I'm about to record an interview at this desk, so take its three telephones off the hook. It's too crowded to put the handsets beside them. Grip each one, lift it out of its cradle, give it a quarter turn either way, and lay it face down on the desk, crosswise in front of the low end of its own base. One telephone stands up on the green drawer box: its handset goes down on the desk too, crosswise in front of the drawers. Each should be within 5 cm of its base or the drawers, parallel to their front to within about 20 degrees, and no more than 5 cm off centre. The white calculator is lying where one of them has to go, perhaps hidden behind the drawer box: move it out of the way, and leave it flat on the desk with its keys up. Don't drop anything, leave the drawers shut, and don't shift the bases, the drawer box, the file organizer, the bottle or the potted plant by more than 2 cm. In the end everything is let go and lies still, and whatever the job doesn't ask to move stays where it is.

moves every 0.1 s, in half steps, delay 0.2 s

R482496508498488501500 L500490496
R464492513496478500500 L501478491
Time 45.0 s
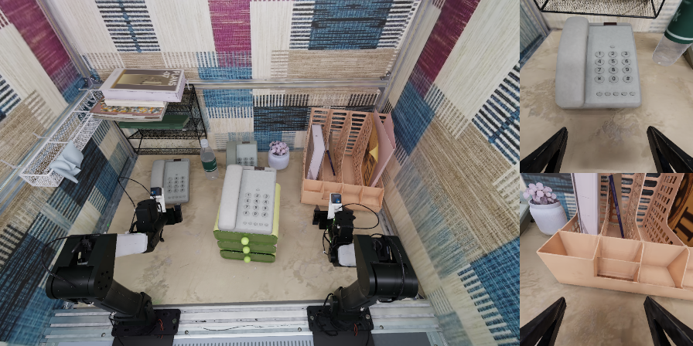C551 R566708374506535593600494495094 L405713378494553585600499508094

R444472521494464500500 L501470487
R432446528491456499500 L501460487
R440446523496462500500 L502472488
R439450519488462498500 L502478488
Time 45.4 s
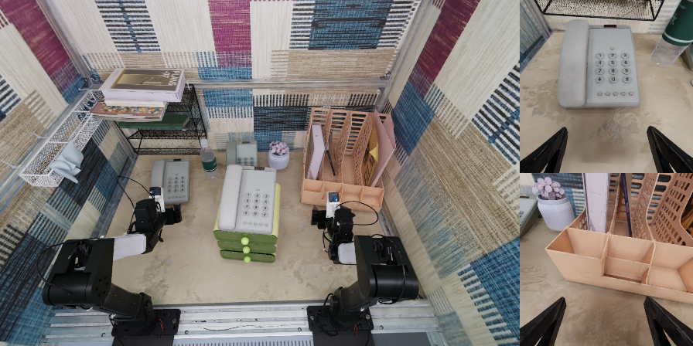C551 R563708376499538592600495504094 L405710377494553585600499508094

R434464514481462497500 L500478489
R435458516481462497500 L501472491
R432450524484462498500 L495464504493500499500
R430456529483460496500 L488464518488500498500
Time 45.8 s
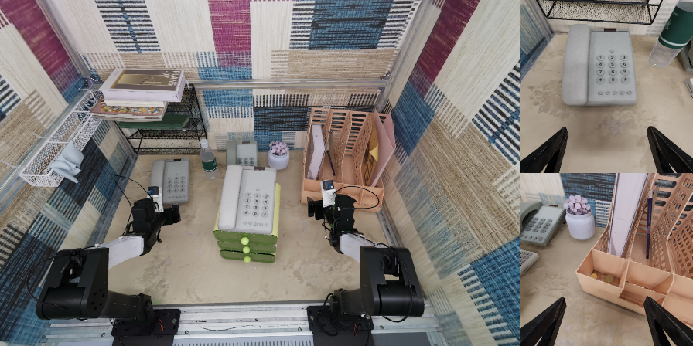C551 R555698381484540590598495520094 L405708375494554584600499508094

R432464528483462496500 L485464526487500499500
R428480536481460497500 L480478530480500498500
R426494537479460496500 L478496531471500499500
R427496539481462495500 L476508531467502498500
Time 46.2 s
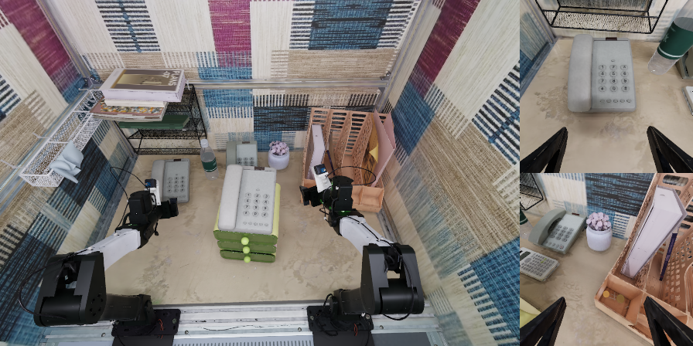C551 R546688388470544585593494536094 L404701378494556583600498509094

R424496540485460495500 L477508529467502498500
R421498539488460496500 L477506527466502497500
R420500542488460496500 L477504529466504497500
R414506538488460496500 L477502529466504497500
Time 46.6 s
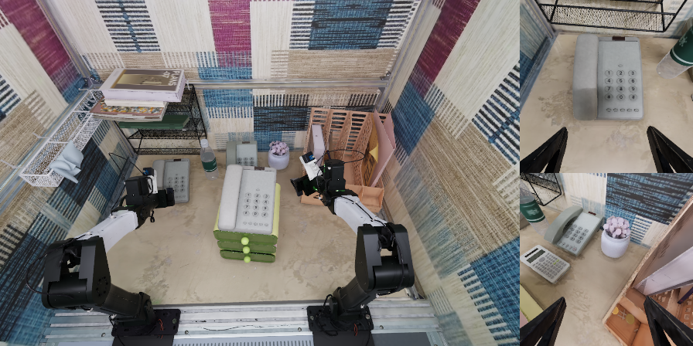C551 R537687397458551575586495551094 L400700386493566575599499510094

R410508535488460496500 L478504524466504497500
R409512531488460498500 L479504522466502497500
R408520523488460498500 L478504520464502497500
R408526518490460498500 L476502521464502496500
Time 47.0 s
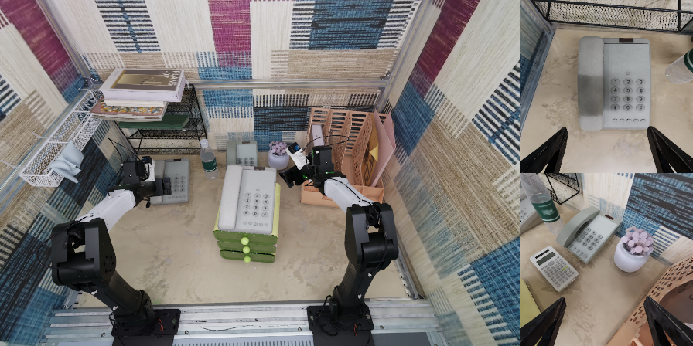C551 R525687406447555565575496566094 L396698394493575566599500511094

R410528513490460498500 L475504519464502496500
R413538504491456499500 L475504517464502496500
R415546494492452501500 L477506514461502494500
R433540484494460502500 L484508502465502495500
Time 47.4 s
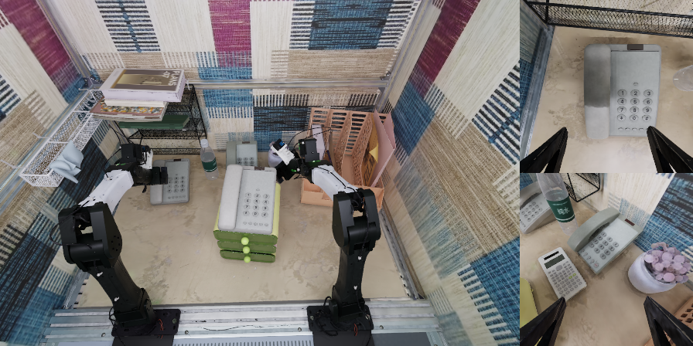C551 R512691412438558553563497578094 L391696402493582556599500511094

R446552468495456504500 L484508498465502495500
R456558456497452508500 L484508493465502495500
R466544464499460509500 L487508495472502496500
R476548458498460510500 L494514481477502497500
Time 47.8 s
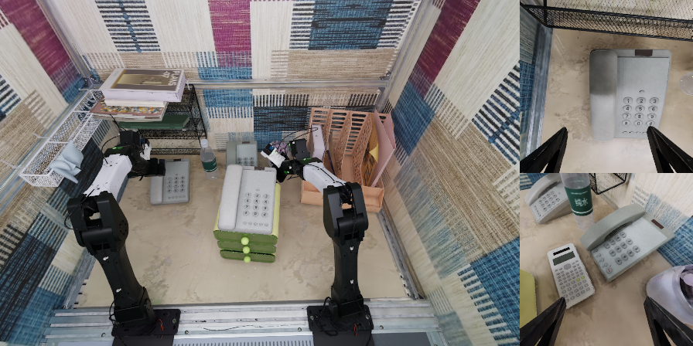C551 R504699411430559539548498588094 L388694408494589546599501511094

R486544456498462512500 L500520468481502497500
R489548453498462512500 L499514477486500497500
R493544457495470509500 L498510486490500498500
R494544459492470508500 L497508488493500499500
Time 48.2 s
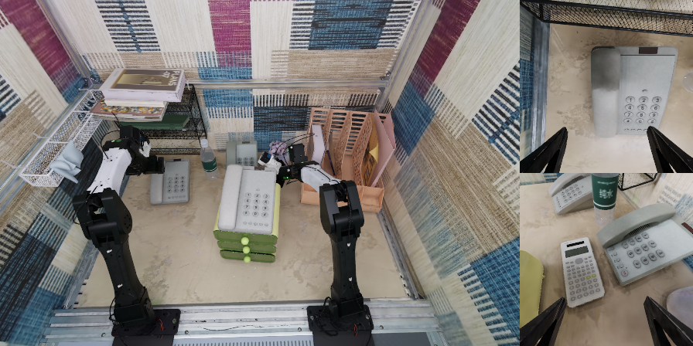C551 R501705407422557527532498595094 L387694408495592539599501511094

R491538463492470508500 L497506493
R490534465492470508500 L496504495
R490524472492474508500 L497504499
R492512475494478507500
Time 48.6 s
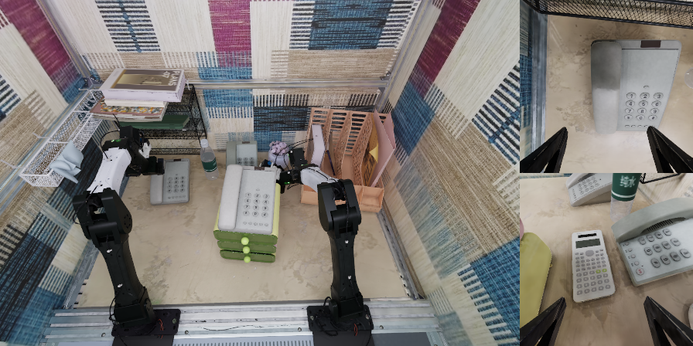C551 R500712403419556517520499598094 L387695406495593537599501511094

R487506479494480507500
R484504483494478507500 L502496504
R481506486492478506500 L501496502
R481510484489478505500 L503496501
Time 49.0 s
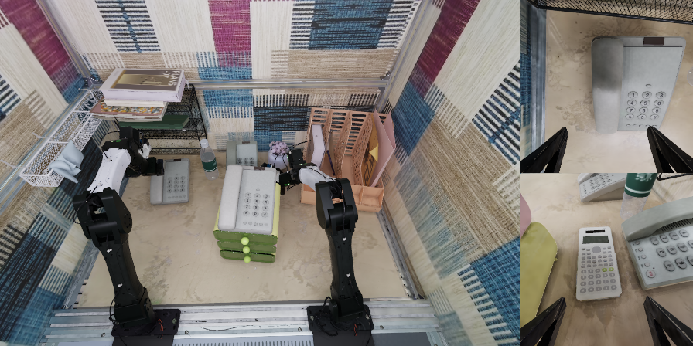C551 R499714402418556510511498599094 L387696406495593536599501511094

R486508477487484505500
R489506472487488505500
R490504472487490505500
R488502477490492506500
